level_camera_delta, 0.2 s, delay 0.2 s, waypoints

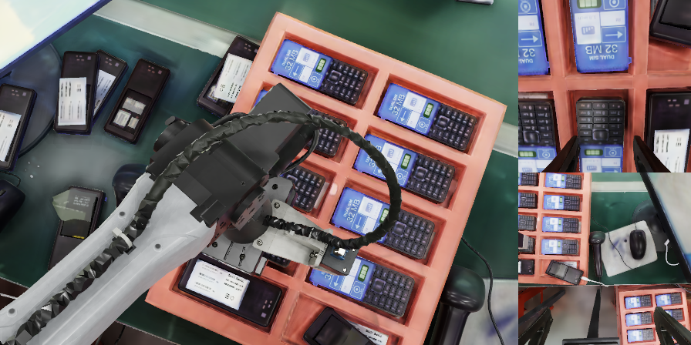R 209 493 -81, 18 88 44, 93 -1 -36, 93. L 6 711 104, 22 97 -10, -42 0 -91, 50. Camera 815, 0 97 24, 100 0 0

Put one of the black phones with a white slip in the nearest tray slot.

R500500500 L501503503500500500499
